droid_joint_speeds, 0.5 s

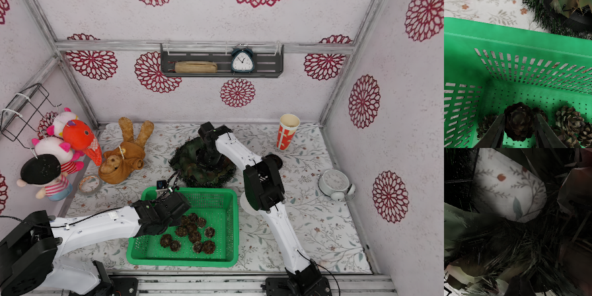R joints 31 143 129 -68 -13 47, 431 2 49, 5 27 -96, -23 -93 -28, 0. L joints -53 82 43 -29 -29 -54, 237 125 74, 58 5 -81, 11 -99 1, 31. Camera -140 -56 873, 65 -1 -76, 0 -100 1

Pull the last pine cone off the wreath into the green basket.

[-0.02, -0.23, 0.12, -0.11, -0.04, -0.01, 1.00, 0.01, 0.03, -0.05, 0.10, 0.00, 0.02, 0.42]
